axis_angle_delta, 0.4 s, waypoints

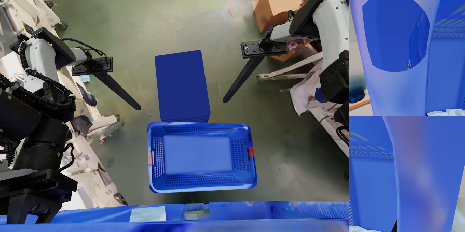R 569 -199 1423, 89 16 43, 15 -99 5, 10. L 580 266 1430, 89 -18 41, -17 -98 -7, 10. Camera 460 15 1632, -21 -6 -98, 7 99 -7

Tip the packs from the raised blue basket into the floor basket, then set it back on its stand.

right position: -4.4 1.3 2.0; rotation: 0.09 -0.99 0.11 20.0; gripper: 0.0
left position: -4.4 1.3 2.0; rotation: -0.15 -0.99 -0.08 21.2; gripper: 0.0
